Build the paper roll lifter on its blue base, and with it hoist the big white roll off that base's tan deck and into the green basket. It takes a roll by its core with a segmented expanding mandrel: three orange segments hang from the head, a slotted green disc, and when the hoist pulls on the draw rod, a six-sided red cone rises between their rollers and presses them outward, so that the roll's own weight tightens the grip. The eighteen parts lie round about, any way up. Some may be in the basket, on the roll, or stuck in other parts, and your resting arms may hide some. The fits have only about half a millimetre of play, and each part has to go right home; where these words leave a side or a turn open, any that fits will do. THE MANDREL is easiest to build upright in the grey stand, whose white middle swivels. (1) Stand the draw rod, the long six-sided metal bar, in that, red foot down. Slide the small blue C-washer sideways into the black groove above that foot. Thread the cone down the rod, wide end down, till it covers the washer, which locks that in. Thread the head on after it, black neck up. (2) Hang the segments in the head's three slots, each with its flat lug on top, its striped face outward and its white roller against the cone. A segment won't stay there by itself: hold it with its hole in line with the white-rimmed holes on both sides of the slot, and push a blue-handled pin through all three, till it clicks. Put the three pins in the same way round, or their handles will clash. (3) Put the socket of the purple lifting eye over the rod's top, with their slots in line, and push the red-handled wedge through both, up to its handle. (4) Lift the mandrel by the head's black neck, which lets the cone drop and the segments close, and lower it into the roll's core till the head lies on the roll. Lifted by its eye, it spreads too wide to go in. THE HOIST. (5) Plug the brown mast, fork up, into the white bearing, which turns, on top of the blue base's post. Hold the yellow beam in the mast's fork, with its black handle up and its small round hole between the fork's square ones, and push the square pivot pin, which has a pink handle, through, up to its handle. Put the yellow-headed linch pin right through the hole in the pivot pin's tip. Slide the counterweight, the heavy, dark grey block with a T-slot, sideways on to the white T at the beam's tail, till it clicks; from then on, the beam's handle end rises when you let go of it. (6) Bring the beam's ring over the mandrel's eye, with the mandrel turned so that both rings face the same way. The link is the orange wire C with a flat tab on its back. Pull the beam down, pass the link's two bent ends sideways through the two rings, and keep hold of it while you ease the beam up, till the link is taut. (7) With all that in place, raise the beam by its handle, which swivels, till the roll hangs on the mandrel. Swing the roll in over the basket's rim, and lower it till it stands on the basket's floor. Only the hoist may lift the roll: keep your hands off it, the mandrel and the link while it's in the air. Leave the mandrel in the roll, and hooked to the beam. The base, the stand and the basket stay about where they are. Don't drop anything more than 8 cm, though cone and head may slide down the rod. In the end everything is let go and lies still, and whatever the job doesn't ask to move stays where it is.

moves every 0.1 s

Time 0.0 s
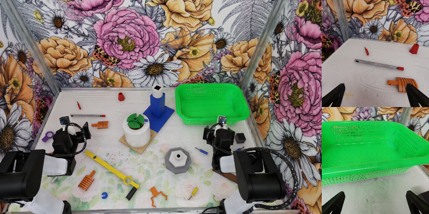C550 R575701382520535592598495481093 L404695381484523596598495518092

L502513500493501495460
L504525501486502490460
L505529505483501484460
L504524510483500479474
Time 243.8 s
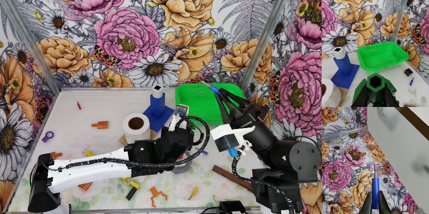C550 R538582326436458564548413491011 L526640347536526590593496464022

R500506505 L502508503503496500490
R501503503 L502510502503497502490
L502513502503497502490
L501513502503497503490
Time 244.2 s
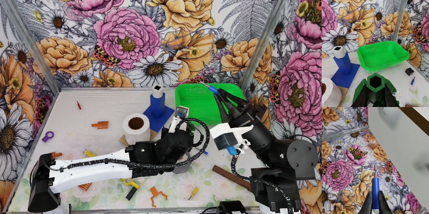C550 R538583327436459565549413493011 L526642347535527590593497464022

L501512502502497502490
L501508502503497502490
L502505502503497501490
L502504502503497501490
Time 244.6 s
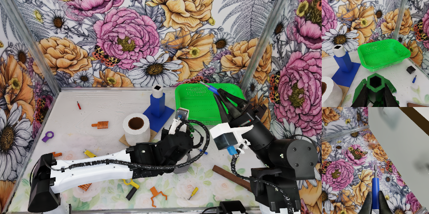C550 R538584328436459565549413493011 L526645347535528590593499464022

L502503502503497500490
L502503502503497500490
L502503502503497500490
L502504502502497501490
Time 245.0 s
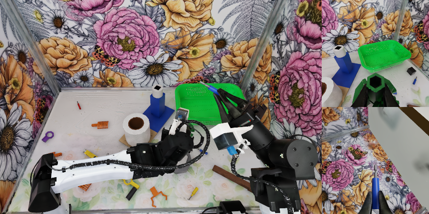C550 R538584328436459565549413493011 L526645347534526590594499465022

L501504501
L500502501
hold
L499498500
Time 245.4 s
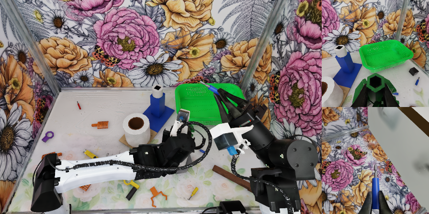C550 R538583327436458564549413493011 L526646347532526591594501467022

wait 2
L500500501
L500501502500500498490
L500503502
L499506502
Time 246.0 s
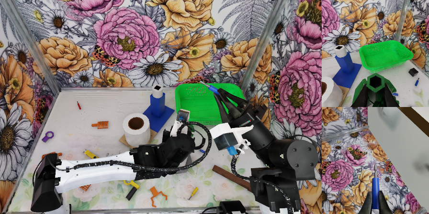C550 R538583327436458564549413492011 L527646347532525591594500467022

L498507502
L498506502
L498503502
L498501502
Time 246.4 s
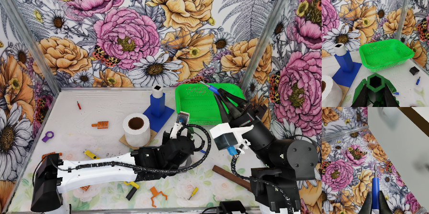C550 R538583327436458564549413492011 L526649347532525591594500467022

L498501502
L498501502
L498502502
L498503502
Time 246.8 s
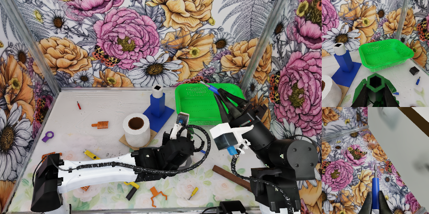C550 R538583327436458564549413492011 L527650347532525591594500467022

L498505502499500500490
L497506502
L498504502
L498503502
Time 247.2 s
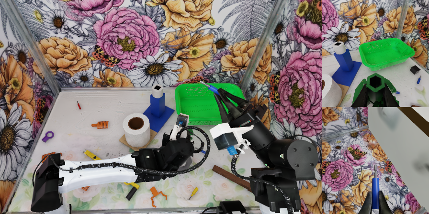C550 R538583327436458564549413492011 L526652347532525591594501467022

L498501502
L498500502
L498500502
L498500502
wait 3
